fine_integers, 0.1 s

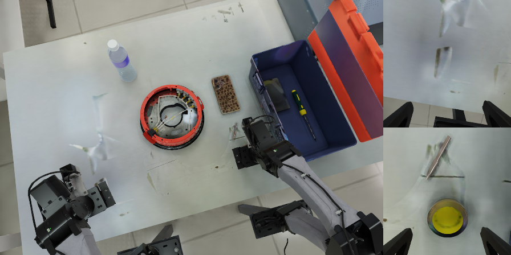R 240 -180 58, 21 0 -98, 2 -100 0, 89. L 219 326 162, 24 4 -97, 20 -98 1, 89. Camera 153 49 949, 24 -7 -97, -26 -97 0
23982,-18036,5809,-31217,-305,-3359,8946,21923,32639,16206,-30849,-3124,-3791,8929

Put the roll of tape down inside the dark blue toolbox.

23623,-18250,3573,-31273,-268,-3129,9002,21942,32648,16220,-30844,-3123,-3804,9018
